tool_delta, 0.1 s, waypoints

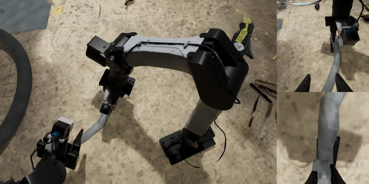R 27 676 263, -2 99 -14, -95 3 32, 23. L -89 597 118, 28 45 85, 95 1 -32, 44. Camera 715, 15 91 38, 99 -16 0

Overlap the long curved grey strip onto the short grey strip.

R493505503498495502495 L501500500501500500501
